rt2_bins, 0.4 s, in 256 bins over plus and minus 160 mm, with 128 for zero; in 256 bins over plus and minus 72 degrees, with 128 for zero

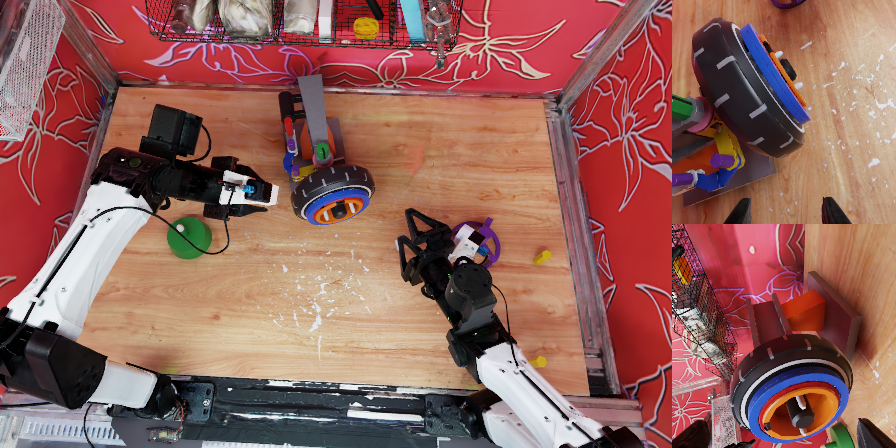R 317 -152 162, 86 47 -20, -25 6 -97, 83. L 342 112 221, 19 -68 -71, -93 11 -35, 37. Camera 24 -38 890, 38 2 -93, 5 -100 -1

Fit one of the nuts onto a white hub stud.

0 130 85 129 108 140 143 144 128 128 128 128 128 128 154
